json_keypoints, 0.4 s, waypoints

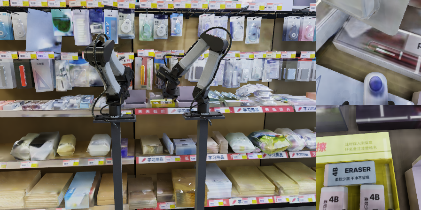R 229 -87 45, 70 -1 -71, -6 -100 -4, 38. L 239 230 45, 71 29 -64, 37 -93 -1, 36. Camera -1194 157 329, 97 -12 -22, -12 -99 0
{"right": {"points": [144.8, -84.9, 130.6, 230.8, -57.8, 46.3, 227.5, -115.3, 44.1]}, "left": {"points": [153.4, 195.1, 122.2, 249.2, 203.4, 45.1, 228.5, 255.8, 45.6]}}

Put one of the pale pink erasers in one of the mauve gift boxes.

{"right": {"points": [146.2, -84.8, 132.0, 232.5, -58.9, 47.7, 229.4, -116.0, 46.5]}, "left": {"points": [156.6, 191.8, 117.7, 251.5, 197.5, 39.3, 232.3, 250.1, 40.0]}}
